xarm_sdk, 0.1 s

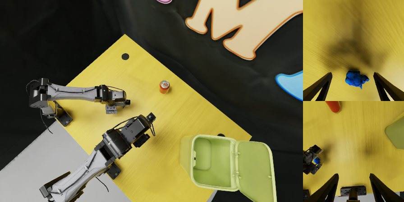R 291 -264 248, 30 -2 -95, -9 -100 -1, 67. L 286 -6 27, -3 2 -100, -72 -69 1, 91. Camera 313 -319 898, 18 17 -97, 67 -74 0
right.set_servo_cartesian([291.2, -263.7, 248.4, -179.5, -17.4, -5.1])
right.set_gripper_position(621)
left.set_servo_cartesian([286.1, -5.9, 26.7, 179.7, 2.2, -46.4])
left.set_gripper_position(837)

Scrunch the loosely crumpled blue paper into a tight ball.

right.set_servo_cartesian([315.2, -218.8, 251.6, -181.6, -24.1, 4.3])
right.set_gripper_position(850)
left.set_servo_cartesian([294.7, 22.9, 91.9, 180.4, -0.6, -40.5])
left.set_gripper_position(850)
